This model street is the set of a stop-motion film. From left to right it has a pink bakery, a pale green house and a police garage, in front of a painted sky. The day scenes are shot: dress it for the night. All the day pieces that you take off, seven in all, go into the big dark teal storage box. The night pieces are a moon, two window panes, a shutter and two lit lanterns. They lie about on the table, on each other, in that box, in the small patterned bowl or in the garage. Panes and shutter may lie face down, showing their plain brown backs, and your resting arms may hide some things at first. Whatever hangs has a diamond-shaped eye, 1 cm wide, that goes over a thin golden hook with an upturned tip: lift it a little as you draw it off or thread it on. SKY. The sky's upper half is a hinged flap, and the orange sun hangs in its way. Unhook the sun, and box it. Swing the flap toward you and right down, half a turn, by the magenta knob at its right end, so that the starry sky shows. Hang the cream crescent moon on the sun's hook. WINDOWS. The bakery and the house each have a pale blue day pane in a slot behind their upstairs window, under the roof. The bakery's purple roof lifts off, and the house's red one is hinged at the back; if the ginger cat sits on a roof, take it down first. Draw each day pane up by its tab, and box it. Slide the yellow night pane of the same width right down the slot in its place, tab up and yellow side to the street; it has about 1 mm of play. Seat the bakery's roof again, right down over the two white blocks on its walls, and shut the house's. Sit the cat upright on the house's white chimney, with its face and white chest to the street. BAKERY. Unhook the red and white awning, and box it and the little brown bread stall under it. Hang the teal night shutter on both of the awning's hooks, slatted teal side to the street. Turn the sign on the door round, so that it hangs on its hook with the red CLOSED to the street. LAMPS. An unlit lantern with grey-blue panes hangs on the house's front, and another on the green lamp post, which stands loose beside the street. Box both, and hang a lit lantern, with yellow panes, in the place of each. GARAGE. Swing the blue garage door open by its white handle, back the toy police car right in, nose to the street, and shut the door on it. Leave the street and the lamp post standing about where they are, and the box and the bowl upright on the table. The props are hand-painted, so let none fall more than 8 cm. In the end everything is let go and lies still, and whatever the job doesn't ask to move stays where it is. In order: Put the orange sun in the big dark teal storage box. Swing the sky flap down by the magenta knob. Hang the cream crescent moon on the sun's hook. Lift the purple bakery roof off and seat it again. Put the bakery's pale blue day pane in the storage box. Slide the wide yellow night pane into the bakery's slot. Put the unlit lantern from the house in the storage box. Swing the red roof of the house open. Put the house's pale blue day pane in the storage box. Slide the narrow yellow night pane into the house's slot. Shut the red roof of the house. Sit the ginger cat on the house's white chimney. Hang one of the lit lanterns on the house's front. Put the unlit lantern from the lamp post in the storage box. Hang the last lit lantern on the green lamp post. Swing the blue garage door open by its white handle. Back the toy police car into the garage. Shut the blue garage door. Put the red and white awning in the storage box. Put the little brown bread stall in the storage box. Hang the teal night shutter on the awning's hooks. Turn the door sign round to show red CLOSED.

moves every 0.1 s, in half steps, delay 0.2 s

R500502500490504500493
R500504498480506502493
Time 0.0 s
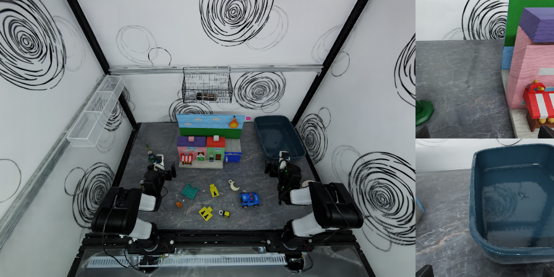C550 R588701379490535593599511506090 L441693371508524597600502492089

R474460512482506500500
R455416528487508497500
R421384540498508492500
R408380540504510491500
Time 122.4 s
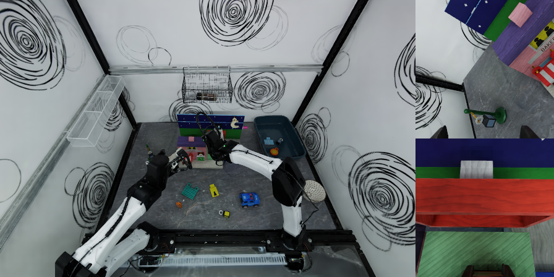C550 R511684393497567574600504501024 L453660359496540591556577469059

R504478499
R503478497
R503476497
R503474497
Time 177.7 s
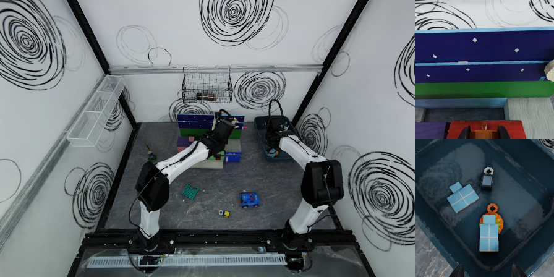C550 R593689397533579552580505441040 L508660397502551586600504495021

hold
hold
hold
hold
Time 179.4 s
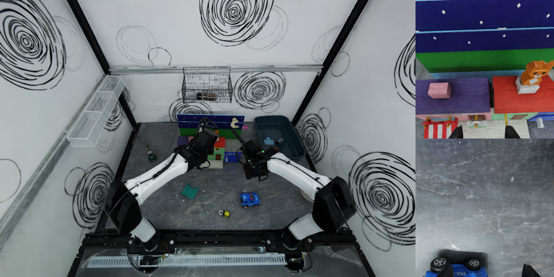C550 R552699347504598517594490533057 L485656377504556583600503493034

R395522355444410475500 L407516448487506507500
R402520359447416474500 L435514465491506506500
R408518366449422472500 L454512475493504506500
R425518389460436476500 L473508487495504505500
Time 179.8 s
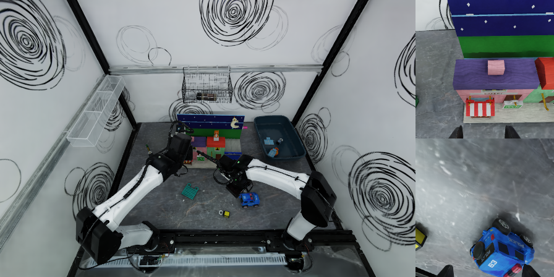C550 R529704324513599496562495578057 L465656368502558581600503495034

R437518407467448480500 L484504493497504505500
R476528436477468487500 L495506497497504505500
R501540459486482491500 L500508498497504503500
R519532475488492492500 L504508499497506503500
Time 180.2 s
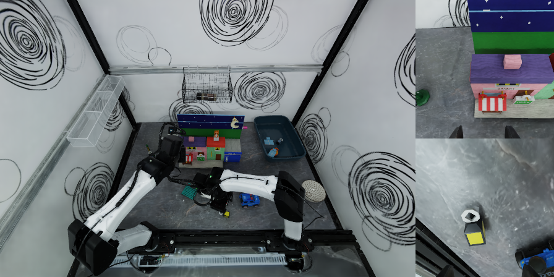C550 R518708312522597490539501592057 L462655367502558581600503496034

R523522483490496492500 L504508499497504503500
R516510486492498493500 L504506499497504505500
R513506485492498493500 L504506501497504505500
R515506484492500493500 L504506501497504503500
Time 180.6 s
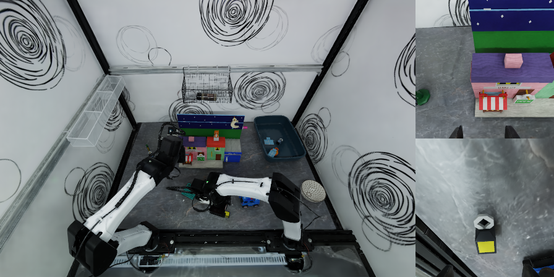C550 R519710311523597489537502593057 L462656367502558581600503495034

R516506486492500493500 L504504501
R516506486492500493500 L502504502
R516504488492500493500
R512502489492500493500
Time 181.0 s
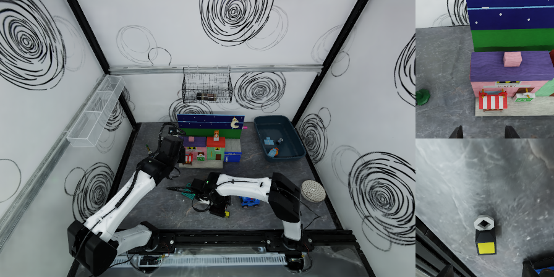C550 R519711311523597489537502593057 L462656367503559581600504494034

R510502492495500495500
R509500494 L498496502
R505500497 L498494502
L500494502
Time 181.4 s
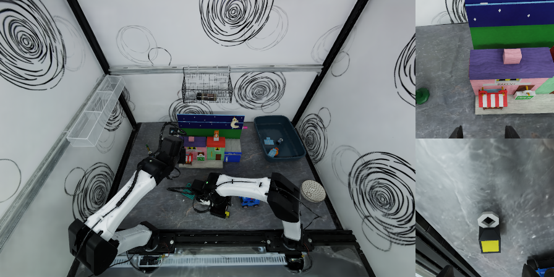C550 R520711310525596486537504593057 L462657367503560580600504493034

L500494502
L500494502
hold
hold
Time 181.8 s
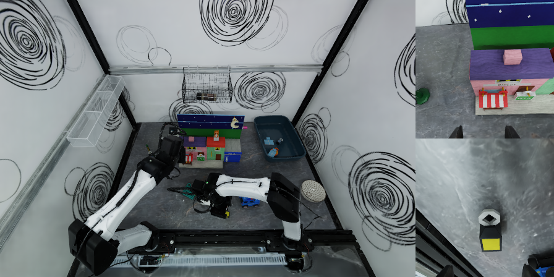C550 R521711309525596486537504593057 L462657367503560580600504493034

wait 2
R502514508501494504500
R503528514502486508500
R504540511502486508500
R500542510502488508500
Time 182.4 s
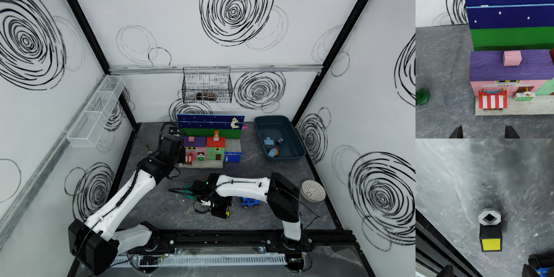C550 R523713309527595485535505594057 L462656367503560580600504494034

R492534510504492509500
R490532508504496509500
R490530508504498507500
R491530508503498505500
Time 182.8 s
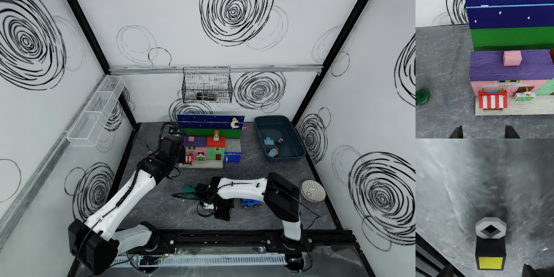C550 R525720309527595485531506595057 L462656367503560580600504494034

R493526508
R497524505
R495516505
R491510508
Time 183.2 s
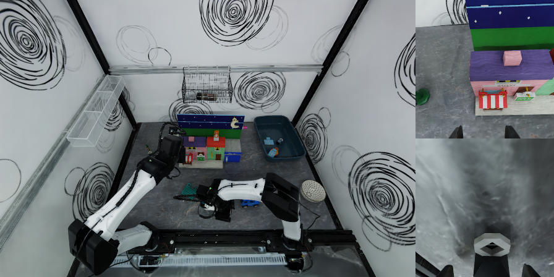C550 R526723308527595485530506595057 L462656367503560580600504494034

R490506508
R490506508
R491506508
R491504508
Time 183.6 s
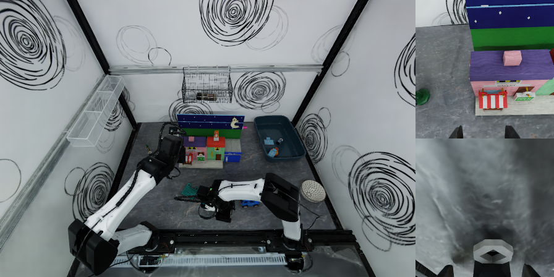C550 R526723308527595485530506595057 L462656367503560580600504494034

R493504508
R497504505
R499502504
hold
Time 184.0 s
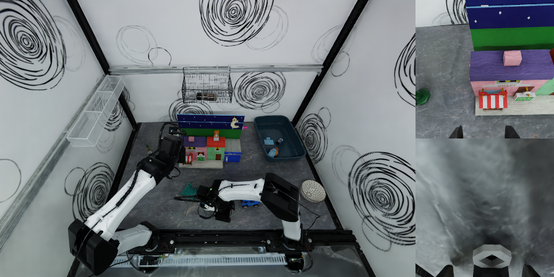C550 R525724309525596486530506595057 L462656367503560580600504494034

hold
R500500502502500498460
R500500500500500498460
R500500500500500498461
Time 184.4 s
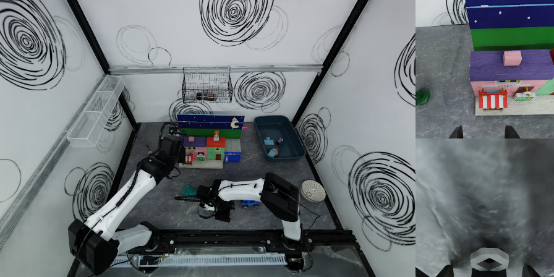C550 R525724309525596486530506595039 L462656367503560580600504494034

R500498500500500500478
R500498500500500498479
R500498500500500498479
hold
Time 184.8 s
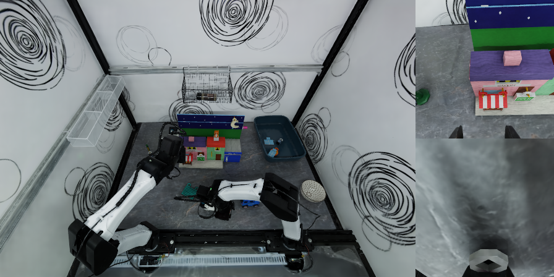C550 R525724309526596486530506595022 L462656367503560580600504494034

hold
hold
hold
R495468505503502503490
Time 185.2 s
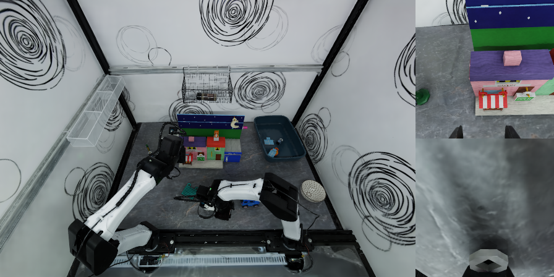C550 R525724309526595486530506595022 L462656367503560580600504494034

R491436508507502505490
R486422530521508514490
R482418551538514523490
R476420581559528538490
R470426607576540551490
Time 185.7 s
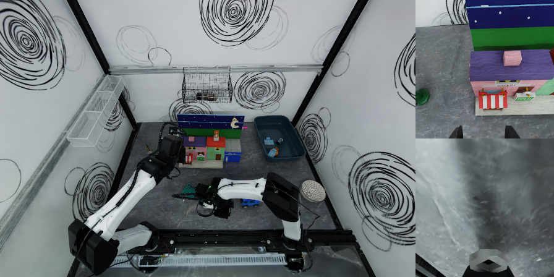C550 R523716314521598495532498595022 L462656367503560580600504494034

R464432620585550562490
R458432628590554569490
R446432630590558575490
R441430633591560581490
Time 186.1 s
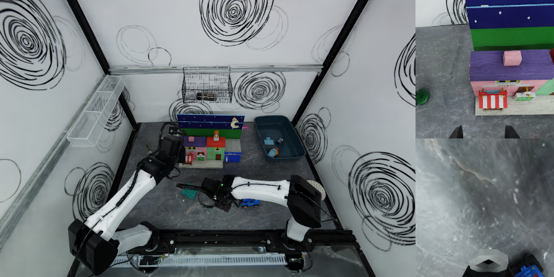C550 R521709329502596529552474581022 L462656367503560580600504494034

R438438632589560583490
R440444630588562585490
R441444625585564590490
R442448623583566593490
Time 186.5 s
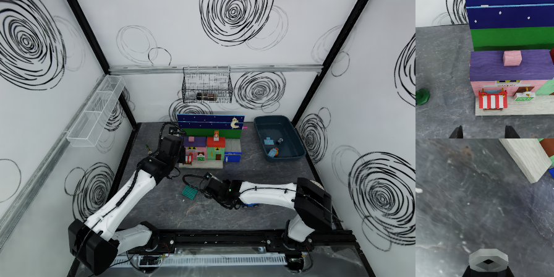C550 R515707344490580560574466558022 L462656367503560580600504494034

R444446618579566593490
R442438613578564596490
R447440604566554586490
R450440599556546580490
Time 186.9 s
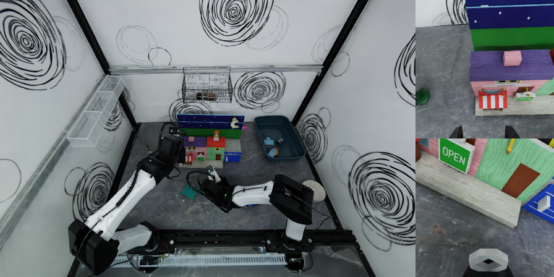C550 R508710360490552585594477525022 L462656367503560580600504494034

R467444585540532561490
R485456573527520541490
R500466549518512527490
R503470534514508519490
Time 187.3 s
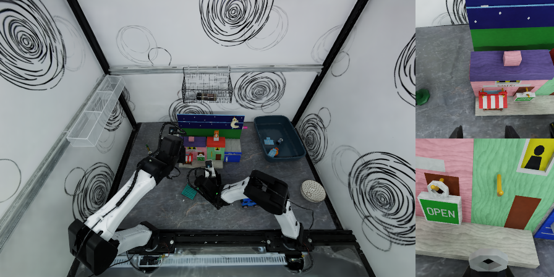C550 R503709375496535594600496505022 L462656367503560580600504494034

R496470519512504516490
R492470512512502516490
R490468510512502516490
R490470510512502516490
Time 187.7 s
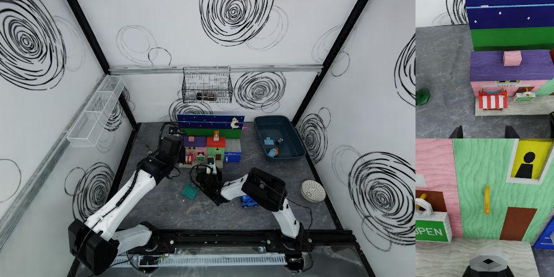C550 R504709377498534594600497504022 L462656367503560580600504494034

R492472510509502514490
R491472508509502514490
R493472508509502512490
R493476508508502510490
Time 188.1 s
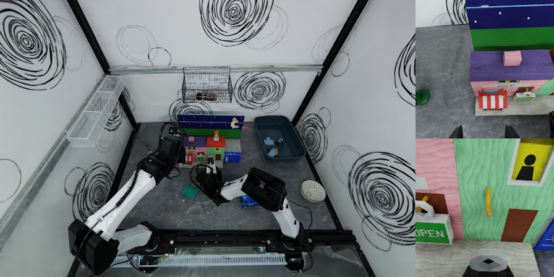C550 R504709377497533594600499504022 L462656367503560580600504494034

R495480505506502509490
R498486502503502505490
R500492502
R502496500
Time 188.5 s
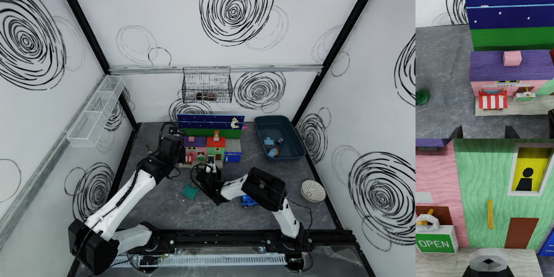C550 R503706378496529595600503503022 L462656367503560580600504494034

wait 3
R501504512
R501510524
R500506529
R497506525
R492514512497494497490
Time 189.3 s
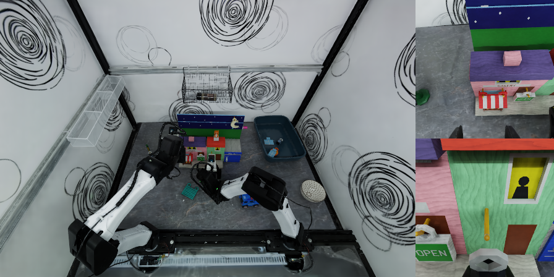C550 R504704382498528596600505500022 L462656367503560580600504494034

R491516506497494497490
R491516504498494498490
R491516504498494498490
R491516504498494498490
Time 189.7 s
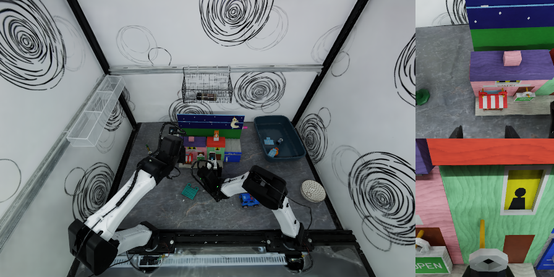C550 R504704382499528596600504500023 L462656367503560580600504494034

R491516504498494498490
R493514504
R494510499
R495508497
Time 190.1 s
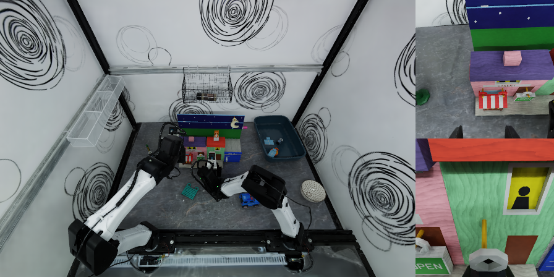C550 R504705383498529596600504501023 L462656367503560580600504494034

R497504497
R500504498
R499504496
hold
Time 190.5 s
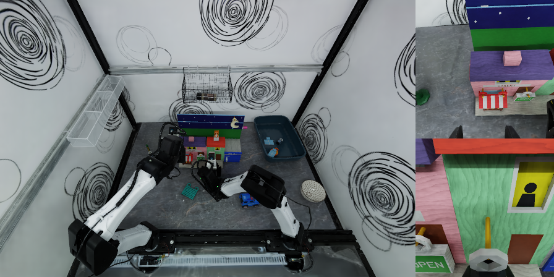C550 R503705383496529596600504503023 L462656367503560580600504494034

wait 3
R503502505
R504502511
R503502512
R501500512
R498496511
R498494509
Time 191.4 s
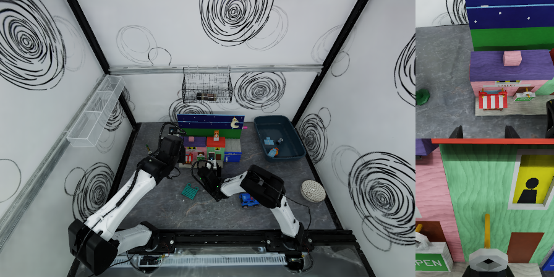C550 R503707384497530595600503503023 L462656367503560580600504494034

R497494507
R497494505
R497494505
R499496504
R501498504
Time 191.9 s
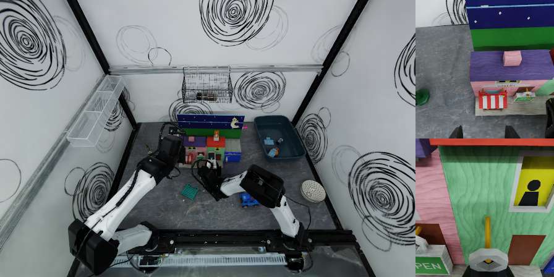C550 R503706385497529596600503503023 L462656367503560580600504494034

hold
hold
hold
R498502502
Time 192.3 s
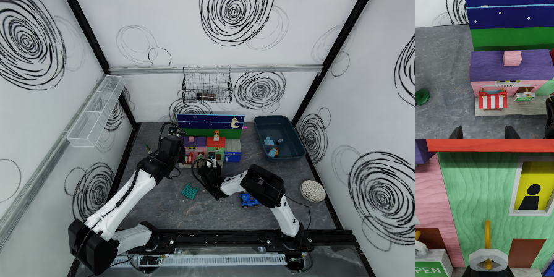C550 R503706385496529596600503503023 L462656367503560580600504494034

R499506506
R500508510
R501508512
R500508510
R500508508
R499504504
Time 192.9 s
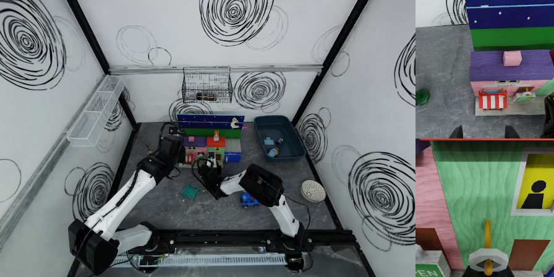C550 R503708387497529596600503502023 L462656367503560580600504494034

hold
hold
hold
R500498500500500502516 L478500511510486498520
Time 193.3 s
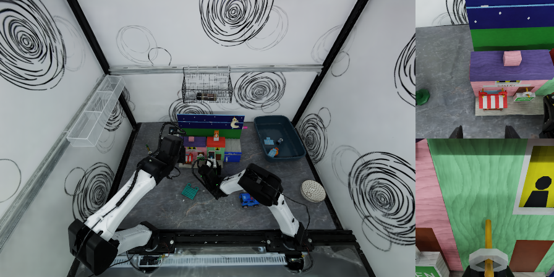C550 R503708387496529596600503503023 L462656367503560580600504494034

R500498500500500502516 L456500522520472496520
R505494474500502498514 L412530527523452495511
R511490448497502495500 L376554523525436495500
R510488434499504494500 L355578519523426495500
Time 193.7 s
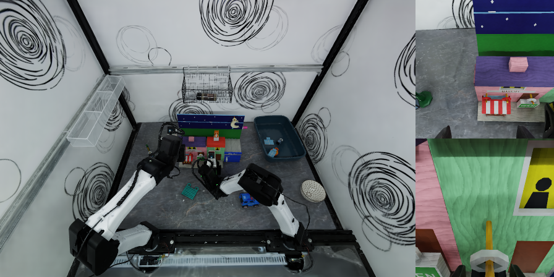C550 R503708387496529596600503503037 L455660370492555583600504507053

R509478427500504498500 L353586519524424497500
R501472447503504503500 L372580523520434498500
R505476464503504505500 L391576525516446499500
R512484479 L424556529512466497500
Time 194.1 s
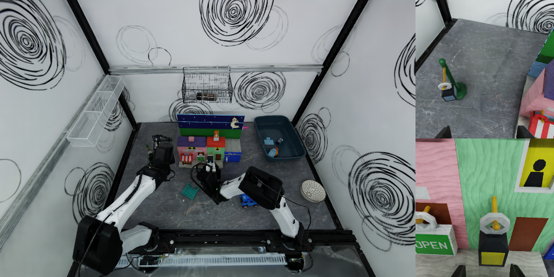C550 R501708378494530595600503505037 L432677372463551577591503541053

R515488484 L447540532510482498500
R516486486 L470524521504492499500
R514486487 L481518506500496500500
R514486487 L493512497
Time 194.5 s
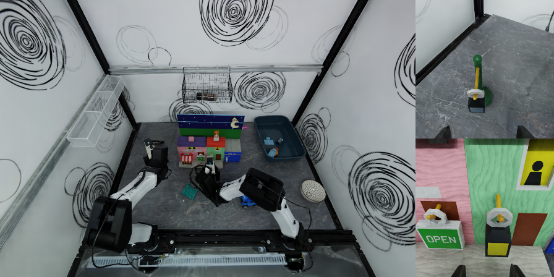C550 R501707378495530595600504505037 L423683376454549574585501553053

R514486487 L499512494
R512488489 L501514494
R509490494 L501514494
R505496497 L501514494
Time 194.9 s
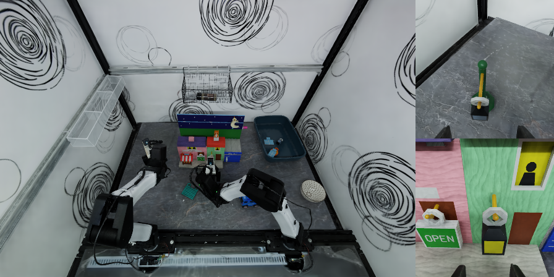C550 R502706376495529596600504504037 L422683377453549574585501553053

R504502499 L500514492494502501500
R502504500 L500514492495502503500
L501512494
L501508496
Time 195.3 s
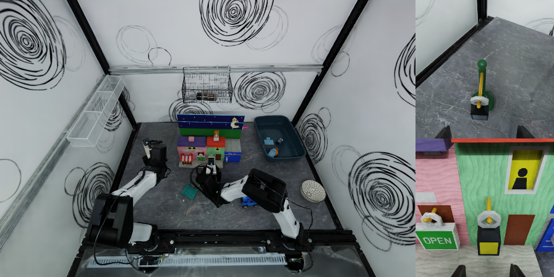C550 R503706376497529596600504502037 L422684376454550573585502553053

hold
hold
hold
L493504516502508500500
